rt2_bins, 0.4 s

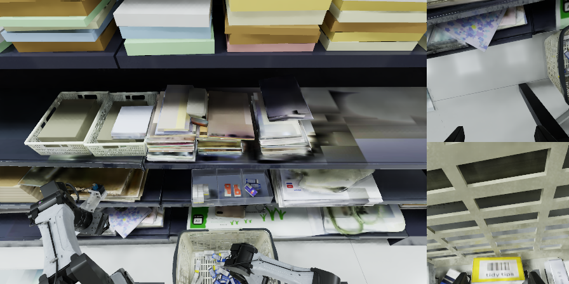R 224 -117 -397, 80 5 -60, -6 -99 -15, 53. L 192 430 125, 21 -5 -98, -18 -98 1, 62. Camera -83 35 882, 65 0 -76, 0 -100 0

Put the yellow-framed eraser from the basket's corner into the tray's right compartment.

0 130 129 126 129 127 128 110 128 128 128 128 128 128 89
